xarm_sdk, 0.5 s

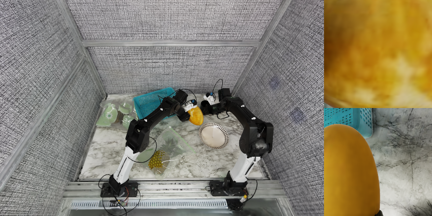R 433 -210 156, 32 57 -76, 29 -82 -49, 0. L 404 -97 150, 20 -52 -83, -91 -41 3, 48. Camera -121 66 887, 63 0 -78, -1 -100 0
right.set_servo_cartesian([433.0, -210.0, 155.5, -147.1, -25.4, 3.7])
right.set_gripper_position(0)
left.set_servo_cartesian([404.3, -97.0, 150.1, 177.7, -34.1, -64.8])
left.set_gripper_position(444)

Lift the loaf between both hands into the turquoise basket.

right.set_servo_cartesian([473.5, -145.8, 176.8, -144.2, -28.5, 1.6])
left.set_servo_cartesian([441.5, -50.6, 179.2, 179.2, -39.4, -67.9])
left.set_gripper_position(438)
